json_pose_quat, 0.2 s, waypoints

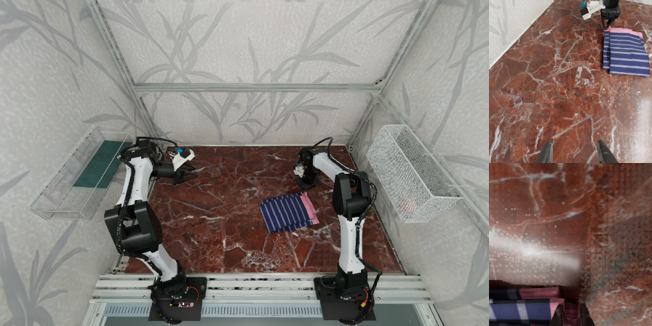R 414 -236 24, -7 -1 -100, 33 -95 -1, 12. L 370 263 240, 32 -77 -55, -92 -40 2, 35. Camera -114 49 887, 63 1 -77, 1 -100 -1
{"right": {"position": [0.414, -0.236, 0.024], "rotation": [0.000, 0.986, 0.166, -0.034], "gripper": 0.012}, "left": {"position": [0.370, 0.263, 0.240], "rotation": [0.267, 0.740, -0.478, 0.391], "gripper": 0.035}}

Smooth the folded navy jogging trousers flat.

{"right": {"position": [0.419, -0.237, 0.027], "rotation": [0.000, 0.988, 0.157, -0.012], "gripper": 0.010}, "left": {"rotation": [0.267, 0.739, -0.479, 0.392], "gripper": 0.036}}
